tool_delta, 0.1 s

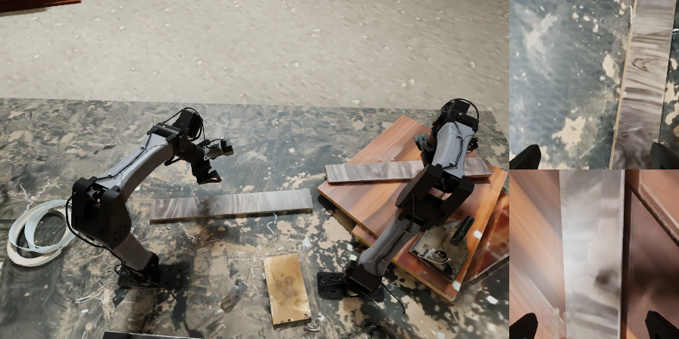R 585 751 477, 34 94 11, 3 10 -99, 91. L -132 752 448, 47 87 10, 24 -2 -97, 92. Camera 897, 0 86 51, 100 0 0

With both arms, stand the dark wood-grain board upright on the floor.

R493496517498502499501 L500500500
